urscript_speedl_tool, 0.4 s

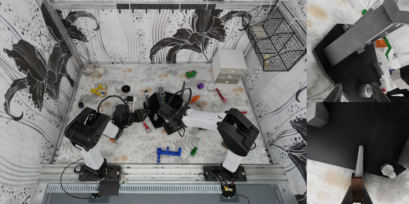R 91 880 355, -9 98 18, 88 -1 47, 13. L -50 843 443, 73 38 57, 63 -71 -32, 42. Camera 903, -1 86 52, 100 1 0

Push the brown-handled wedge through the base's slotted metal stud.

speedl(in_tool([0.036, 0.021, -0.210, 0.25, 0.21, -0.25]), a=5) # right
rq_move(255) # right
speedl(in_tool([0.003, 0.009, -0.064, 0.00, -0.04, -0.02]), a=5) # left
rq_move(133) # left
